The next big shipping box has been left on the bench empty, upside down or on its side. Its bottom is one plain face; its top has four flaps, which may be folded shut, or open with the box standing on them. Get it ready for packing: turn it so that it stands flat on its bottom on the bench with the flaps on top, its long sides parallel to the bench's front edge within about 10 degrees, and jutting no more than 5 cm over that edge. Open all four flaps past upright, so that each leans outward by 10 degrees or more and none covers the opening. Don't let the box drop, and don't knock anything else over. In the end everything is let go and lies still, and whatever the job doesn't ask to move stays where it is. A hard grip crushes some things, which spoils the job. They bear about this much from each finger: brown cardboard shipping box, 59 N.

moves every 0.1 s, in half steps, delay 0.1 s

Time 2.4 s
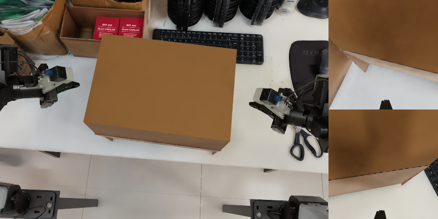C573 R552691310424554536532483593000 L441693324582554520514515402000

R467494493521464511500 L535474502527538485500
R470490494519466510500 L533468502527536485500
R471492496519466510500 L531474503525536486500
R475480501519472510500 L527474503521528488500
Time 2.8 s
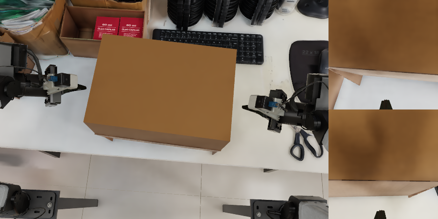C573 R549694309418551526518479596000 L444694324586550510499522402000

R476474505521472511500 L526474505522530485500
R474474506521470511500 L527474504522532485500
R472478506521466511500 L529478504522536485500
R477476507521474509500 L526476505521528488500
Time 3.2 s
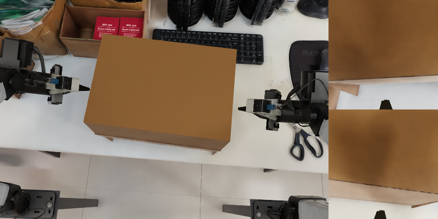C573 R546695309414548518506476597000 L447695323588548501487525404000

R484474508521482509500 L519472510521518488500
R488472507514490509500 L514470508517510489500
R490472506510492509500 L512472508511508489500
R490474508507494508500 L512472508509506490500
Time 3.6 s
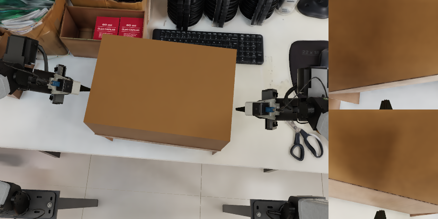C573 R545695309413546515501470595000 L448695323588547498482531407000

R490474508507496508500 L512474508507506491500
R493482505505496507500 L508480505503504492500
R494488502 L505488502
R497492503 L503496501
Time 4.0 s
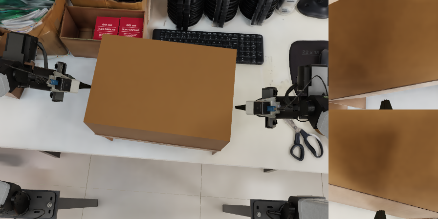C573 R544692310411543515500467594000 L449692324590543498481535408000

hold
hold
hold
hold
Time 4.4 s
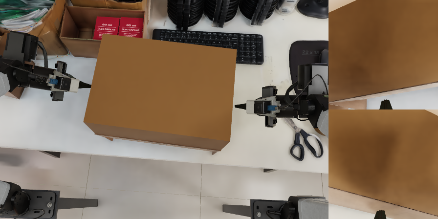C573 R544691310411542515500467594000 L449691324591542497481535408000

R490504497 L511502496
R480504497 L521504492
R477506496 L524504491
R482510492490504497500 L517508489494496502500
R489514489489506498500 L510512487493496505500
